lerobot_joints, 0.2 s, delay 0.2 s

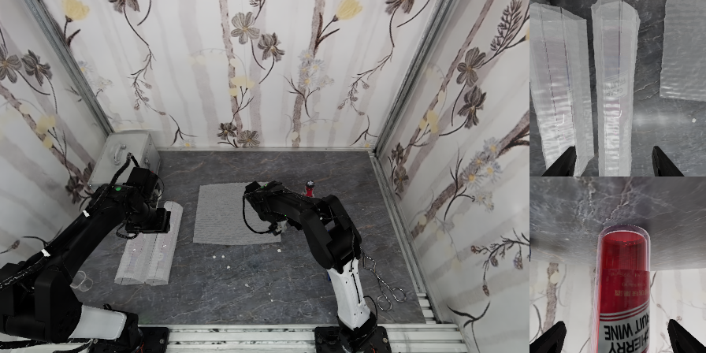R joints 35 121 87 -62 57 -86, 388 -199 94, 44 -72 -54, 84 55 -6, 94. L joints -8 81 66 -62 -1 -10, 283 268 134, 21 0 -98, 1 -100 0, 68. Camera -125 -56 883, 63 -1 -77, 0 -100 1
{"right_j1.pos": 35.2, "right_j2.pos": 121.3, "right_j3.pos": 87.5, "right_j4.pos": -62.2, "right_j5.pos": 57.3, "right_j6.pos": -85.9, "right_grip.pos": 99, "left_j1.pos": -8.3, "left_j2.pos": 81.4, "left_j3.pos": 65.5, "left_j4.pos": -61.8, "left_j5.pos": -0.7, "left_j6.pos": -10.3, "left_grip.pos": 72}

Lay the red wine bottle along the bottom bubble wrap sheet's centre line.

{"right_j1.pos": 33.0, "right_j2.pos": 118.2, "right_j3.pos": 84.8, "right_j4.pos": -55.4, "right_j5.pos": 57.4, "right_j6.pos": -91.5, "right_grip.pos": 100, "left_j1.pos": -8.3, "left_j2.pos": 81.4, "left_j3.pos": 65.5, "left_j4.pos": -61.8, "left_j5.pos": -0.7, "left_j6.pos": -10.3, "left_grip.pos": 71}
